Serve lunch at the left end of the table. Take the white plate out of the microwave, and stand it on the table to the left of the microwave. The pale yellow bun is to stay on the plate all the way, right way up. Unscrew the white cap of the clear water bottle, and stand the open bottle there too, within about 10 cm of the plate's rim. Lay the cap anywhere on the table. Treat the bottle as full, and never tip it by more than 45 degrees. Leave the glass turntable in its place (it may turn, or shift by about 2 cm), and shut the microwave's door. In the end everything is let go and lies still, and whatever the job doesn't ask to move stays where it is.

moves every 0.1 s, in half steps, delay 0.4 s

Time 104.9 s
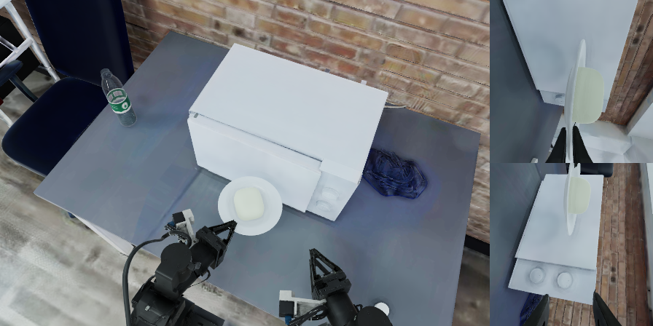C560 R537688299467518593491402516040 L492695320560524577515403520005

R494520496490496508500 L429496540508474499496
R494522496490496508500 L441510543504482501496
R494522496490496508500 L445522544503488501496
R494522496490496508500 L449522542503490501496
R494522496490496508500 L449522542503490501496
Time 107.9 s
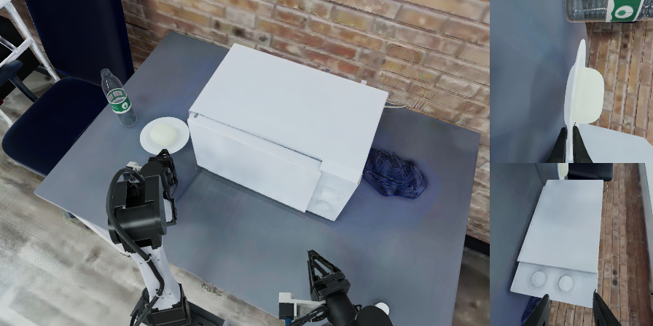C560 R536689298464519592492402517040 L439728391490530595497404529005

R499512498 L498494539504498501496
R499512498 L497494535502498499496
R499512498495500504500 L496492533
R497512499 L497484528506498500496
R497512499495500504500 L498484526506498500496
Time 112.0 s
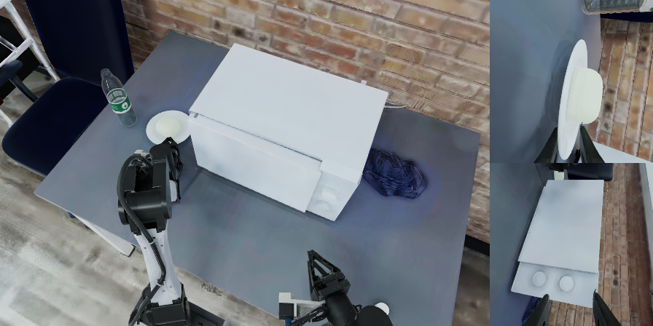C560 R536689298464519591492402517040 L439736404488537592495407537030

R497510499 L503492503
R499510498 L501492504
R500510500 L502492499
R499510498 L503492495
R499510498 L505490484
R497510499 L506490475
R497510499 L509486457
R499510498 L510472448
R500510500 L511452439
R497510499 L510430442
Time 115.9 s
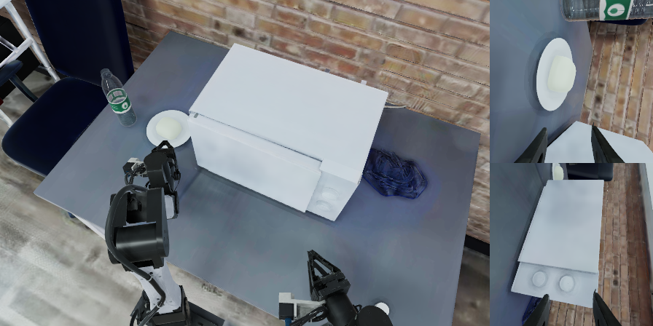C560 R536689298464519591492402517040 L441721388487537592495407536042

R497510499
R499510498
R500510500
R499510498
R499510498
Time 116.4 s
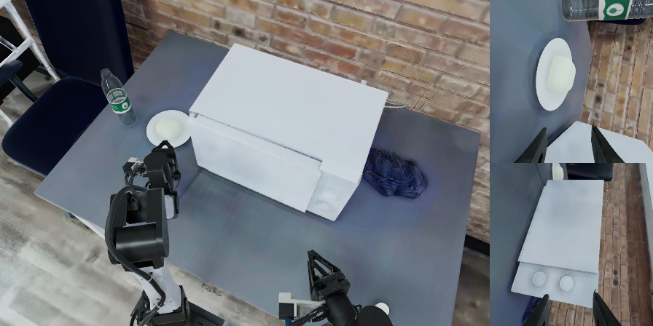C560 R536689298464519591492402517040 L441721388487537592495407536042

R497510499
R497510499
R499510498
R500510500
R499510498
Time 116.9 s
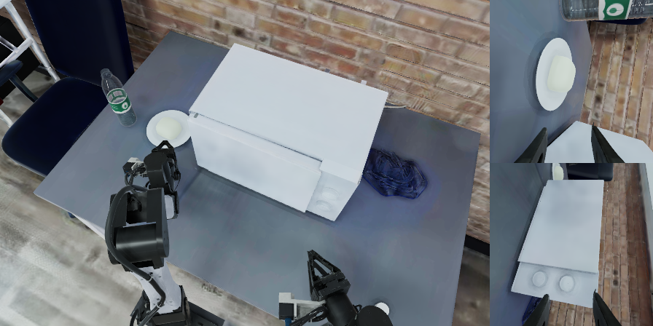C560 R536689298464519591492402517040 L441721388487536592495407536042

done
